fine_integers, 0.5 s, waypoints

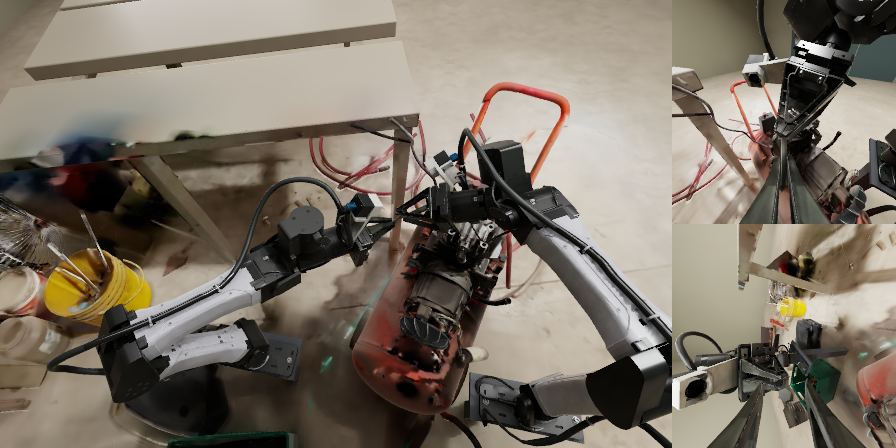R 272 -3 760, -4 92 -39, 23 -38 -90, 40. L 251 30 748, 57 -80 -19, -82 -58 0, 6. Camera -86 8 1343, 47 18 -87, 20 -98 -9
27150,-298,75957,-19606,-2572,-1166,3981,25119,3010,74777,18259,-9492,15069,629

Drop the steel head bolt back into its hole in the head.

27217,-334,75935,-19611,-2686,-1086,2717,25153,3103,74836,18255,-9489,15081,0
